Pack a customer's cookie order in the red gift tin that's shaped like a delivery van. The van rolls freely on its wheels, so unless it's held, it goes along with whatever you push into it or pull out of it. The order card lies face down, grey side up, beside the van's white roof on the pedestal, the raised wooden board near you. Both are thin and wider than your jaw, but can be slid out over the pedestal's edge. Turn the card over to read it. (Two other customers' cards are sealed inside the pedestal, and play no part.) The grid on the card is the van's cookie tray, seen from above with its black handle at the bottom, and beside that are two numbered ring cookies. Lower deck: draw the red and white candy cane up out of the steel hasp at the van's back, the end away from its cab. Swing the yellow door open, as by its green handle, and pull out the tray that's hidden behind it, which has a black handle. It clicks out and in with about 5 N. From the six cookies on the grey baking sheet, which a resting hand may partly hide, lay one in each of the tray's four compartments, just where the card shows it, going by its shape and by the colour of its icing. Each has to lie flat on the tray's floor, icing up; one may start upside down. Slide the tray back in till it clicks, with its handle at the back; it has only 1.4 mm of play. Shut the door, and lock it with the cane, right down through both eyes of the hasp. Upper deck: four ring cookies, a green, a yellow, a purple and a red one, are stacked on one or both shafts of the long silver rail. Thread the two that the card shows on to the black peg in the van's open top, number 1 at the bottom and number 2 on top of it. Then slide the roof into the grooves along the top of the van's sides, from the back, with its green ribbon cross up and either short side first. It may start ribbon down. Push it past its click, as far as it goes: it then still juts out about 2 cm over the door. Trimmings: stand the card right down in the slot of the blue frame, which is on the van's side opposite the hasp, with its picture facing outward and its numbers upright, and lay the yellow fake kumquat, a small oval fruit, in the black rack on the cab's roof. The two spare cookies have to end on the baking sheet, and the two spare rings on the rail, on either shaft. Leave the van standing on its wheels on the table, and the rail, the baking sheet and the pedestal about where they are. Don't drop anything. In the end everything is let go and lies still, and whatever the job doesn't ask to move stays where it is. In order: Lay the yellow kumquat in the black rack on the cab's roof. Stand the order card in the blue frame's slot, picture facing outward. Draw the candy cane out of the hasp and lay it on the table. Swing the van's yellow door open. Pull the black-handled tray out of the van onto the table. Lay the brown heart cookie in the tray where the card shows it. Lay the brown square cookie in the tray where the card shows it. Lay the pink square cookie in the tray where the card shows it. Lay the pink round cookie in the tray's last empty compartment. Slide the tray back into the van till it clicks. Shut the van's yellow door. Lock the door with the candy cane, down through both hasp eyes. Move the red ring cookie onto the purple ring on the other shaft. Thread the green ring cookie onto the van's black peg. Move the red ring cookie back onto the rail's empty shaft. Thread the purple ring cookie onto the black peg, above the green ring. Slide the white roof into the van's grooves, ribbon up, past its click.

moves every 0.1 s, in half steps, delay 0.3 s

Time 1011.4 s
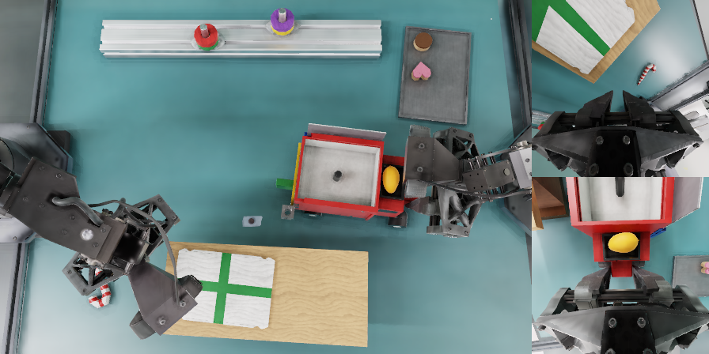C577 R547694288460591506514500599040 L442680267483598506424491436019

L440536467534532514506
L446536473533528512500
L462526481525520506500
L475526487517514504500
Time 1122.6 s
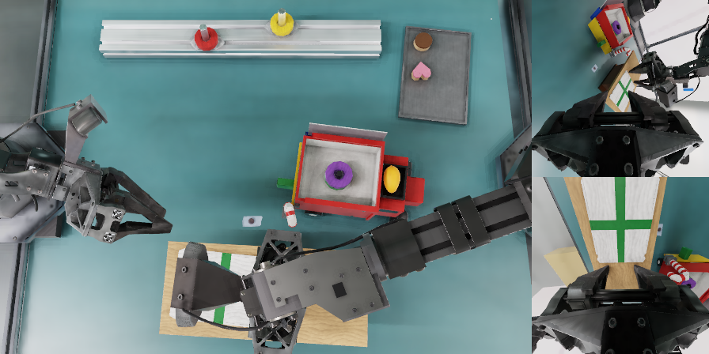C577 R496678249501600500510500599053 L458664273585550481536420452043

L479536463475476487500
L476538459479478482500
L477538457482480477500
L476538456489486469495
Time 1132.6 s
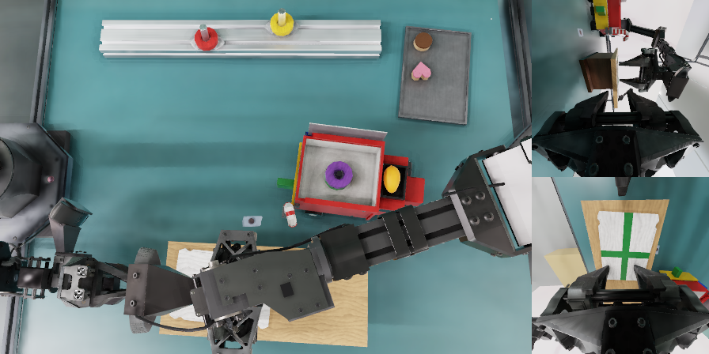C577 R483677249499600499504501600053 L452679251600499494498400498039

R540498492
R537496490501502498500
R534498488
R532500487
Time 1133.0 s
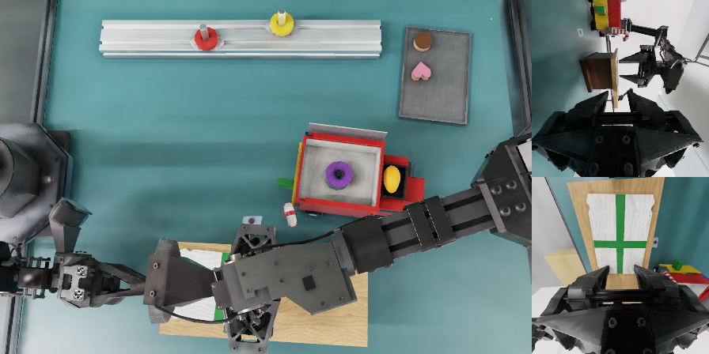C577 R489677251499600500508500600053 L452679251600499494498400498039

R529502488
R527506487498500499500
R529508485
R523508486
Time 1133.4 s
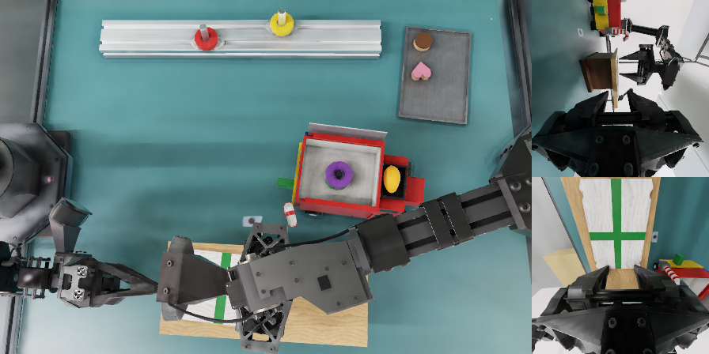C577 R492677251499600500509500600053 L452679251600499494498400498039

R520506484
R517504485
R517506485
R517504485
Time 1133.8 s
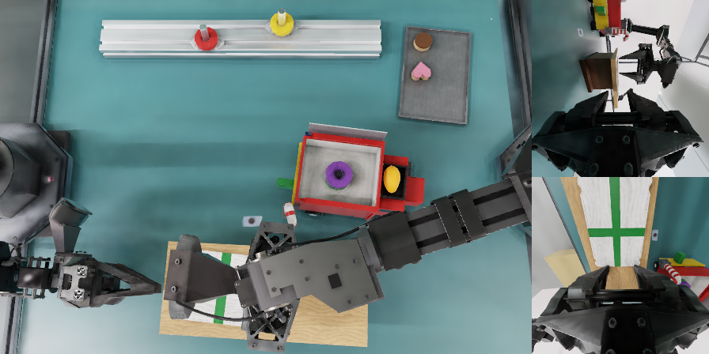C577 R493677251498600500510500600053 L452679251600499494498400498039

R519506486
R519506486
R517506485
R517504485
R517504485
R521498482
R525490480
R523490479
R519490481
R512494484
R509500489
R508502491
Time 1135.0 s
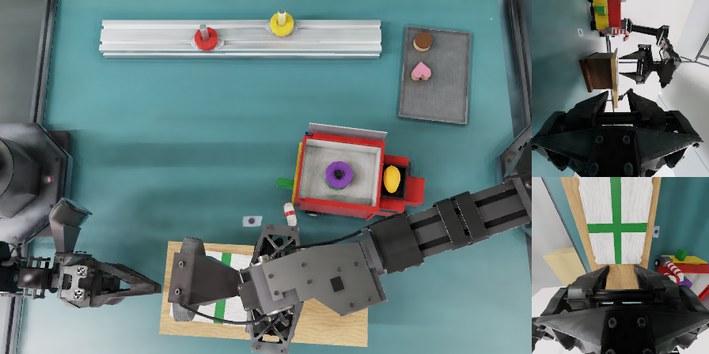C577 R496678250500600500509500600053 L452679251600499494498400498039

R508504491
R509504489
R506502490
R509502489
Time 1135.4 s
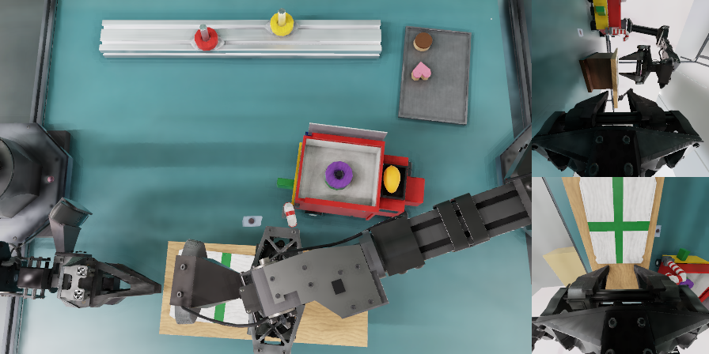C577 R496678250500600500509500600053 L452679251600499494498400498039

R509502489
R508502491
R509502489
R508502491
R508502491
R496502491
R484500492
R474502493498496499500
R470502495
R469506497498494499500
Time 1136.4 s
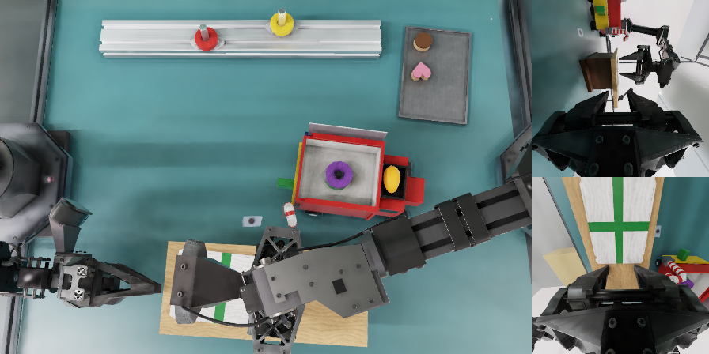C577 R495678250500600500509500600053 L452679251600499494498400498039

R466506502
R478504500
R479502503
R479504503500498500500
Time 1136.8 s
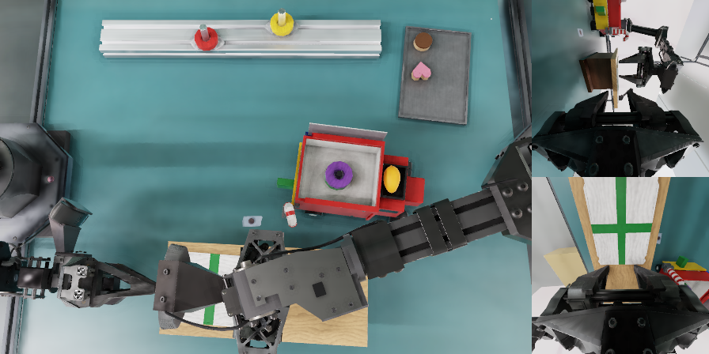C577 R490678249500600500507500600053 L452679251600499494498400498039

R478502500
R485504502
R486508503
R485506502500496500500
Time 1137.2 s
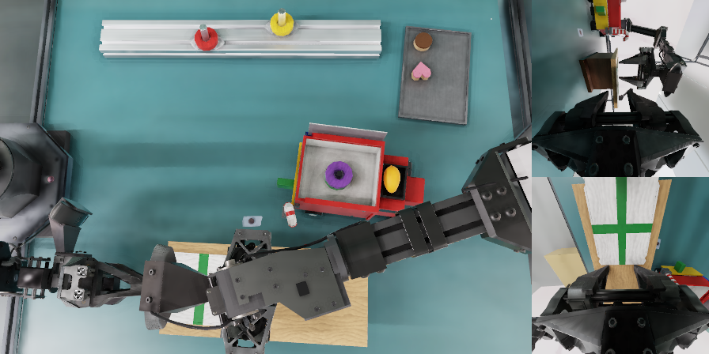C577 R487678249500600499506501600053 L452679251600499494498400498039

R482508503
R482504503
R489504502
R492502505
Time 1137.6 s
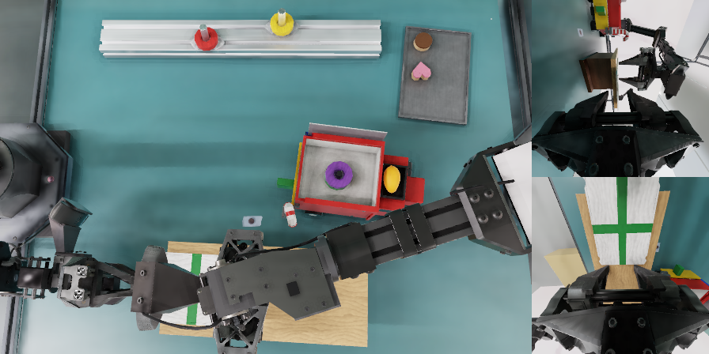C577 R484678249500600499505501600053 L452679251600499494498400498039

R495502504
R496502502
R500500500
hold
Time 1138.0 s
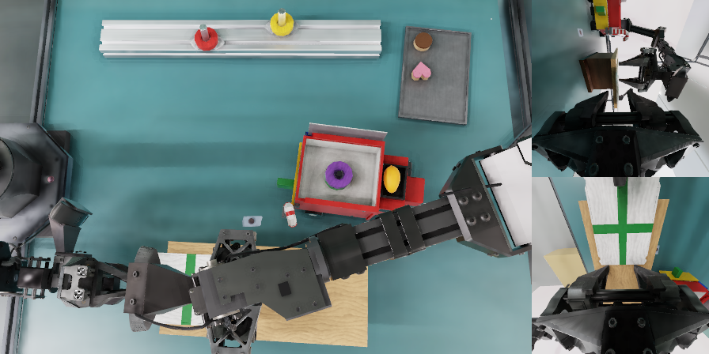C577 R483678249500600499504501600053 L452679251600499494498400498039

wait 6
R512472500 L500500500499500502461
R523444498 L500500500500500500461
R522442500 L500498500500500500474
R535432496 L500498500500500500494
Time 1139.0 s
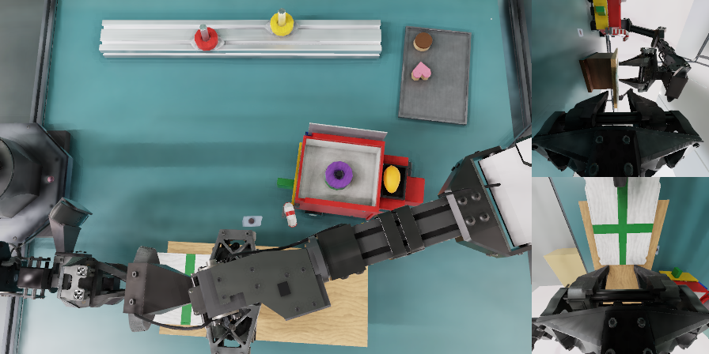C577 R483678249500600500504500600053 L452679251600499494499400498032

R549430493
R565430501500504507500
R574438507502506511500
R579454517505506515500
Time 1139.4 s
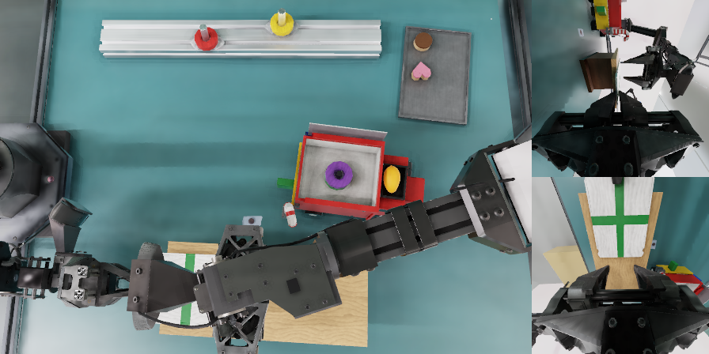C577 R486672250502600500504500600053 L452679251600499494499400498003

R580470527505506518500
R570480528504504517500
R571488531503504514500 L497482501
R574492533504502512500 L494466501
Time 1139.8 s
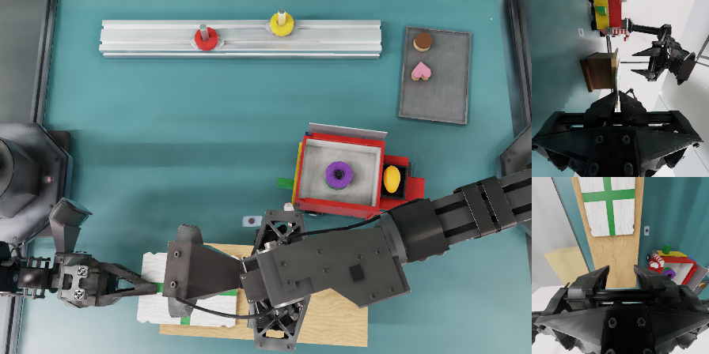C577 R499664255495600502509498600053 L452679251600499494499400499003

R578492538504502512500 L491456499
R558494525503502507500 L492468497
R557496527503502507500 L498468496
R564500534503502507500 L503464499498504499498
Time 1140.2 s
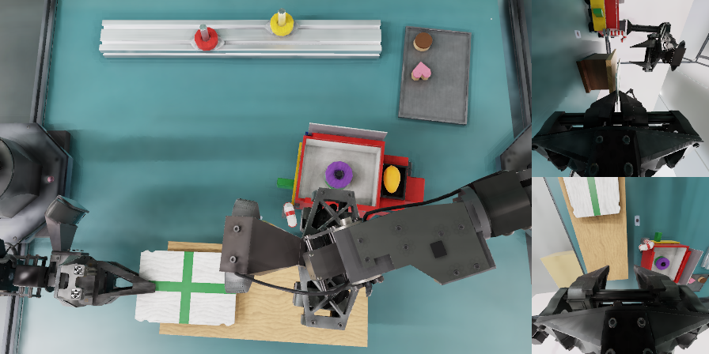C577 R511663261487599504511497599053 L452674252600499495499400498003

R573498542504502509500 L508456503
R553498532502502508500 L507468504
R555502533502502508500 L524480518496502500498
R563506535501504510500 L543486530493504500498
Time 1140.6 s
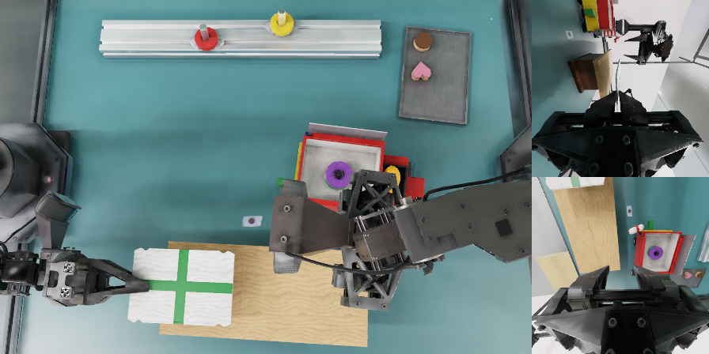C577 R521662267483598506511496599053 L452668252600499494499400498003

R573506542501504513500 L558486544491504499498
R552506531502502508500 L542490531494504498498
R550522529502502508505 L535494531496506500498
R556534531501500510505 L532494532496508500498
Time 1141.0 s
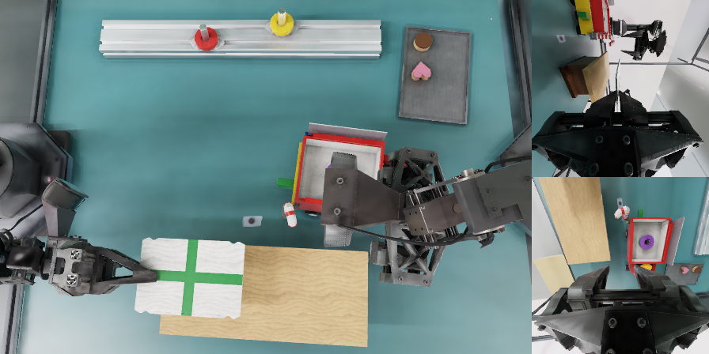C577 R529662272477597506513496599053 L457665256600499493499400500003

R566542537499500513500 L540492549494506498498
R548532528501500510500 L530494535497504498498
R542546524500500507500 L521496535
R543560522501498506500 L517498537498508499498
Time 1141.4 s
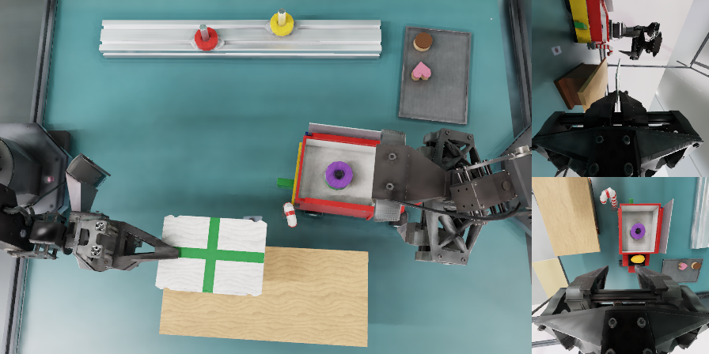C577 R540665279469595506514498599058 L464664265600498491499400503003

R549572527500498507500 L523498553496506500498
R538556519 L518498542
R523564517 L509500541500504500498
R512576515500498500500 L504504543502506501498
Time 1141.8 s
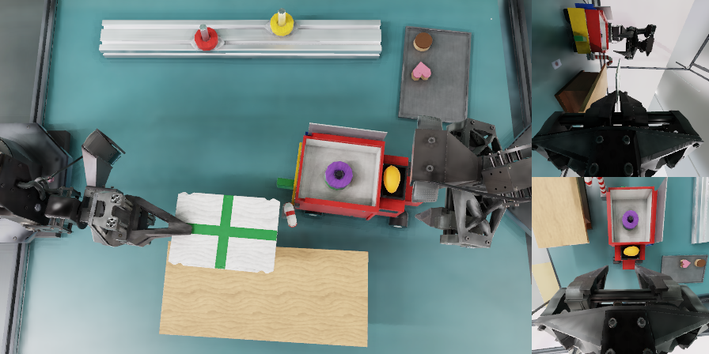C577 R547672284462592506514499599058 L468664273599498489499400503003

R511590516 L505504560
R509564508 L498508567501504503498
R511538502 L490510560502506504498
R510522499 L487510554502504504498
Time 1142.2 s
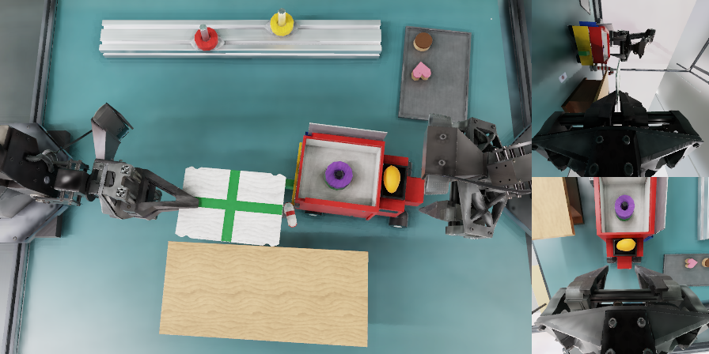C577 R549681287459591505514500599058 L469664280599499488499400502003

R510518499 L492504535
R510518499 L502508523500504500498
R510516499 L508512517500504500498
R508512498 L513516517
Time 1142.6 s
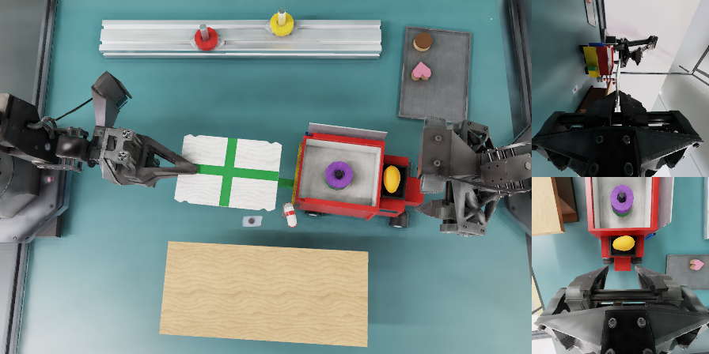C577 R549685287458591505514501599058 L467667293599502487502400499003

R504508498 L517512518
R504504498 L516508515500502500498
L516508512
L516510512
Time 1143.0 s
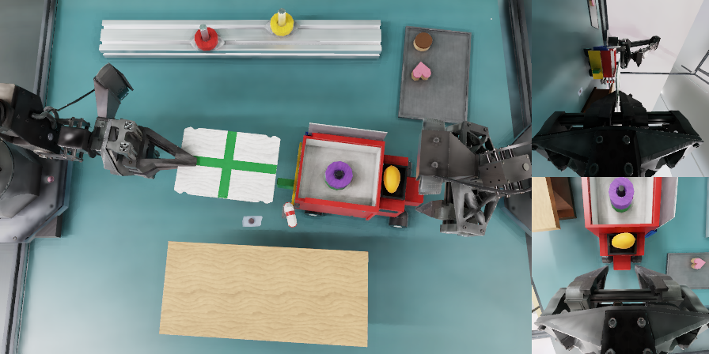C577 R550687288460592506514500599058 L467669295599504486503400499003

L515512514
L514506511
L511500509
L510498504
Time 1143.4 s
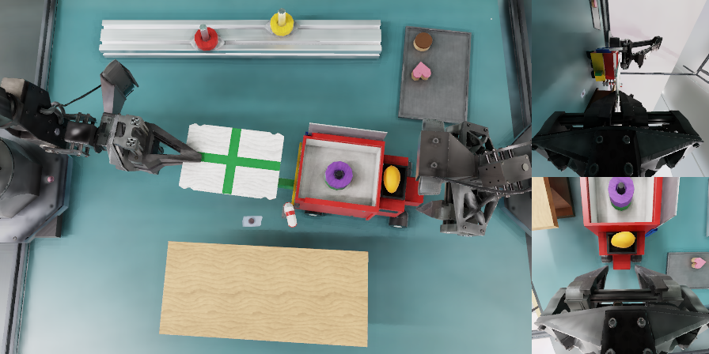C577 R550687288461592506514500599058 L468671297599505485504400498003

L510498504
L510498504
L510498504
L506500502
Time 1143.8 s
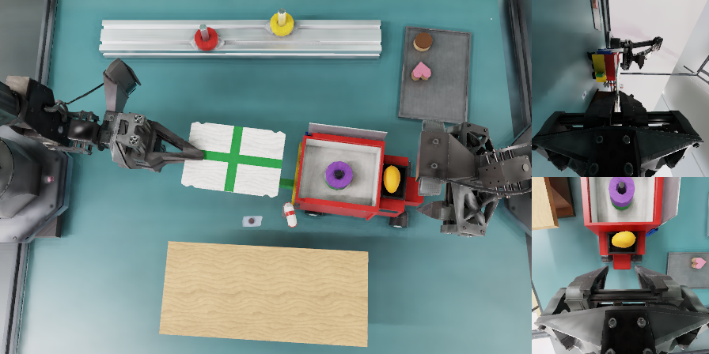C577 R550687288461592506513500599058 L469671298599505485504400498003

L503500502
hold
hold
hold
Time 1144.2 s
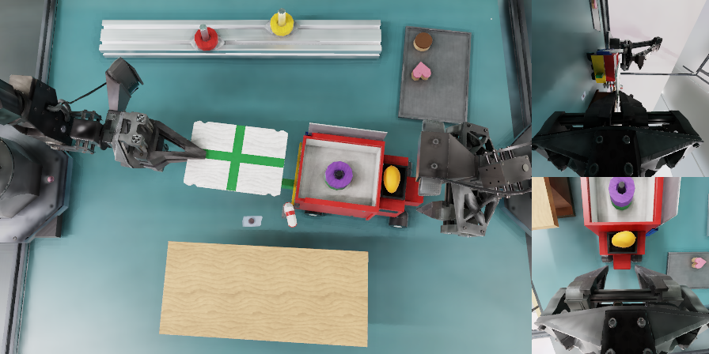C577 R550687288461592506513500599058 L470671298599504485504400498002

hold
R493512503501502503500 L512502500502502501498
R490524505 L522506500
R492524505 L518508497
R492524505 L517506496499504502498
R492524505 L517506492
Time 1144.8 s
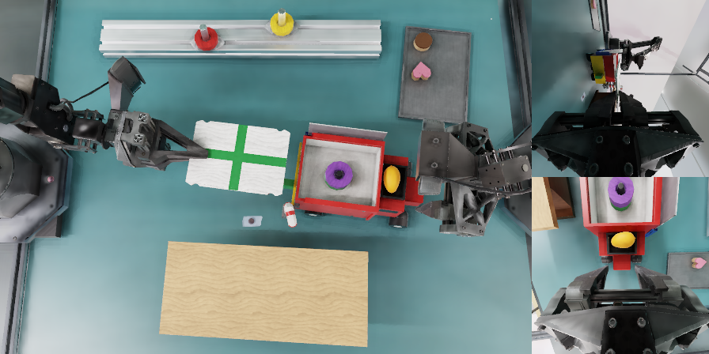C577 R549688288460591506514500599058 L471671299599504485503400497002

R494524506 L515508491
R496522507 L514508490
R497516505 L510504492
R500510504 L510506492
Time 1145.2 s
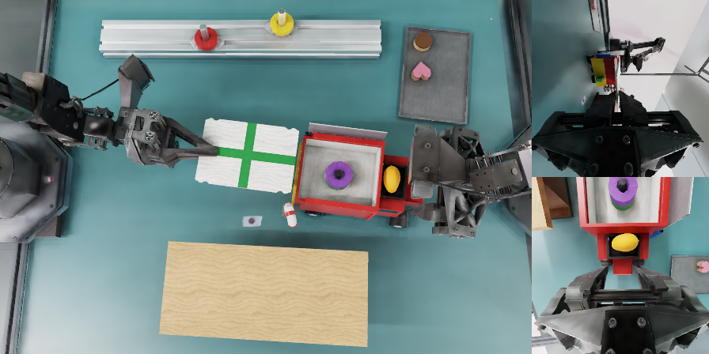C577 R548691288459591506513500599058 L474672299599504484504400497002

R501506506 L513508491
R502506504 L514508490
R501504506 L509506489
R501504506 L505502492
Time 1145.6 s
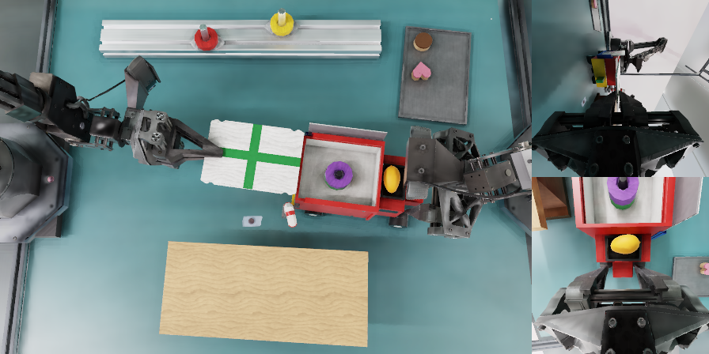C577 R547693288459591506513500599058 L476673299599504484504400497002

R502504504 L500500493
R501502503 L500498493
R500502500500500500466 L500498493
R500500500500500500466 L500498493
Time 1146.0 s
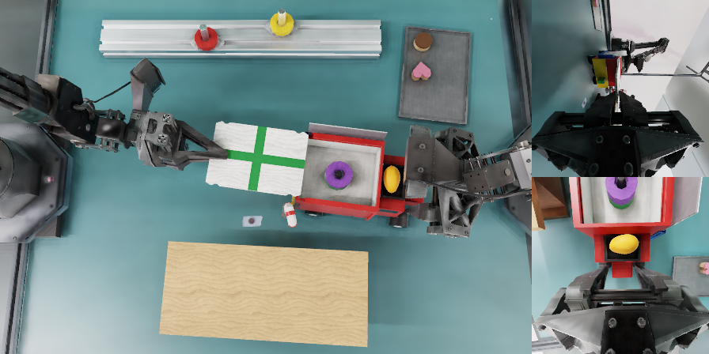C577 R547694288460591506514499599058 L477675299599505484504400498002

R500498500499500502479 L500498493
R500500500502500501485 L499498494
R502500501502500501485 L499498497
R502500501500500500485
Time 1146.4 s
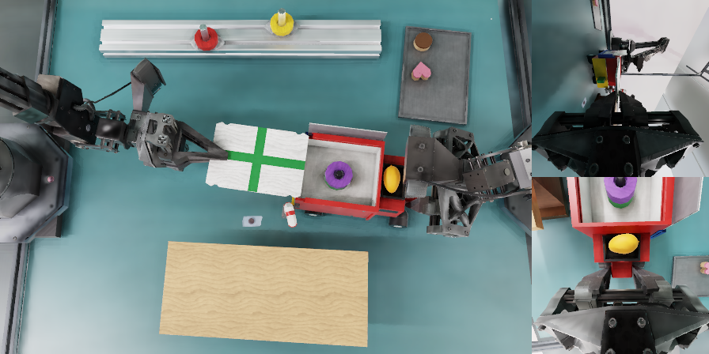C577 R547694288460591506514500599040 L477675298598505483504400498002

hold
hold
hold
hold
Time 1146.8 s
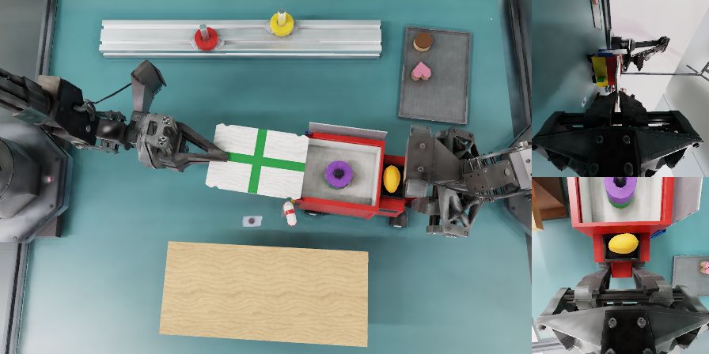C577 R547694288459591506515500599040 L477675298598505483504400498002

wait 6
L495500497501496498498
L490498496501488498498
L490500494500488500498
L493500496500494500498
L496502500
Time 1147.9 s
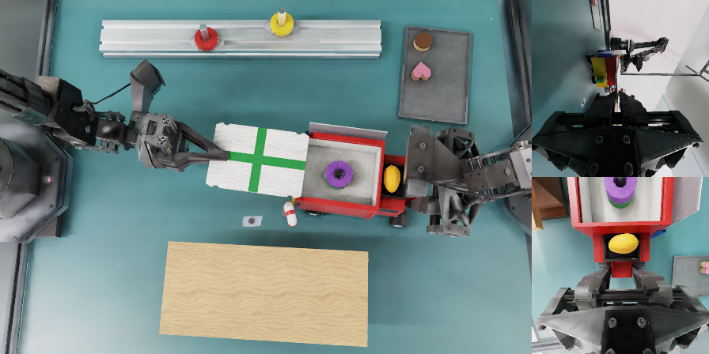C577 R547694288459591506515500599040 L477674298599504485504400498002

L497502505
L498502503
hold
hold
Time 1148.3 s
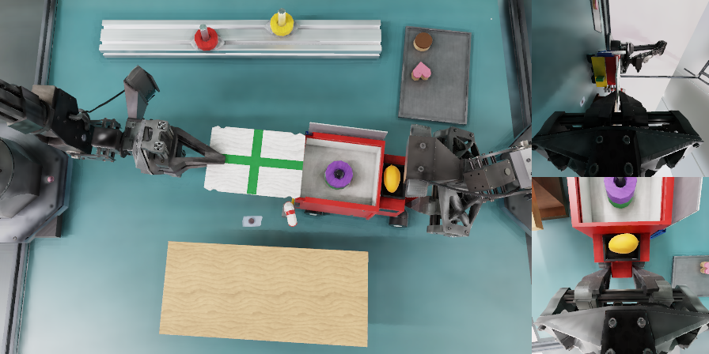C577 R547694288459591506514500599040 L476674297599504488503400499002

hold
hold
hold
hold
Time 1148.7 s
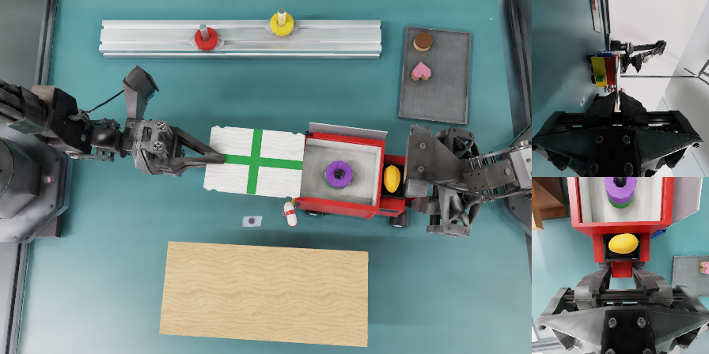C577 R547694288459591506514500599040 L476674297599503488503400498002

L503506502
L509510501
L511512502
L513506501
L516502501
L520498498500498496498
L523500498
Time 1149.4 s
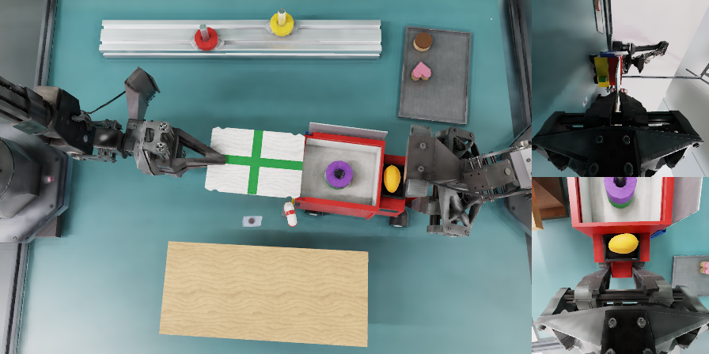C577 R547694288459591506514500599040 L476676297599505489505400498002

L522498495
L522498495
L523498493
L523500493499502497498
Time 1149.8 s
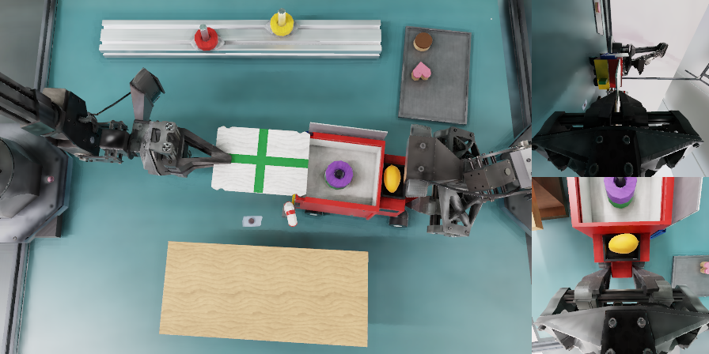C577 R547694288459591506514500599040 L479676297599504490504400498002

L524500496
L524498496
L525498497499500497498
L526498500
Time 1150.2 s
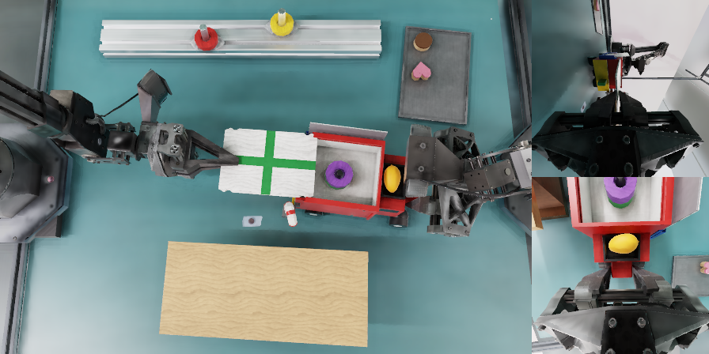C577 R547694288460591506515500599040 L482677297599503489503400498002

L523498501499500497498
L523496501
L524496499
L524496499498500496499
